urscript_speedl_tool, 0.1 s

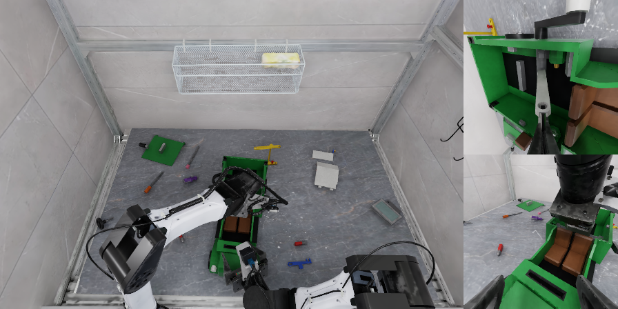R 11 766 272, -42 18 89, 90 0 43, 76. L 24 776 451, 9 82 56, -11 57 -81, 3. Camera 899, 0 78 63, 100 0 0

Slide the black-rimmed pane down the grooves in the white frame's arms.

speedl(in_tool([0.000, 0.000, 0.000, 0.00, 0.00, 0.00]), a=5) # right
rq_move(47) # right
speedl(in_tool([0.000, -0.002, 0.025, 0.00, 0.00, 0.00]), a=5) # left
rq_move(255) # left
